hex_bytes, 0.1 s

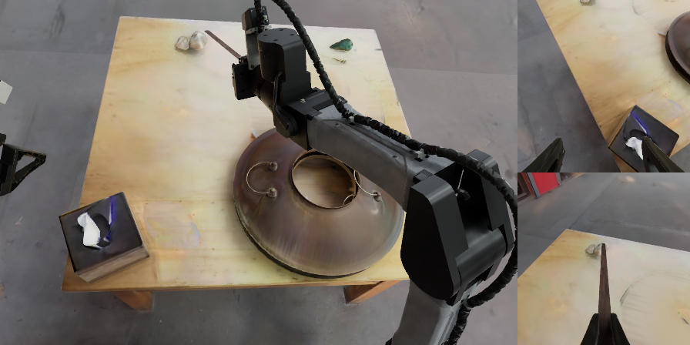R 17 488 533, -34 38 86, 93 1 37, 11. L -307 455 286, 30 71 64, 91 0 -42, 69. Camera 704, 8 86 50, 100 -9 0

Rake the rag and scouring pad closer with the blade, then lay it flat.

82882489E8047F8803FFF8008008008008008003F2
